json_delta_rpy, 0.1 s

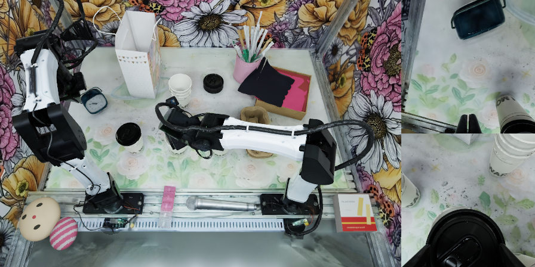R 208 77 168, 55 30 -78, 51 -86 3, 68. L 304 421 200, 8 3 -100, 37 -93 0, 5. Camera -183 24 889, 46 -2 -89, 0 -100 2

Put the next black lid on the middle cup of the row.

{"right": {"position": {"x": -0.3, "y": -0.4, "z": -4.5}, "rotation": {"roll": 0.1, "pitch": 0.1, "yaw": 0.2}, "grip": 0.70}}
